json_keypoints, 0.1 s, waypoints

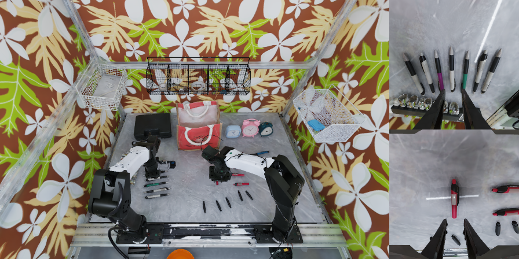R 242 -60 40, -1 -1 -100, -7 -100 1, 31. L 262 268 64, -1 0 -100, -98 -18 1, 25. Camera -105 63 901, 62 0 -78, 0 -100 0
{"right": {"points": [243.0, -59.1, 159.7, 243.5, -34.5, 39.5, 239.8, -85.3, 39.9]}, "left": {"points": [263.3, 267.1, 184.4, 239.8, 263.6, 64.6, 284.3, 271.9, 64.2]}}

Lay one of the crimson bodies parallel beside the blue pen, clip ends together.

{"right": {"points": [246.1, -57.1, 134.0, 246.4, -32.3, 13.9, 242.7, -83.1, 14.2]}, "left": {"points": [264.3, 266.1, 184.6, 240.2, 263.6, 65.0, 284.2, 271.8, 64.3]}}
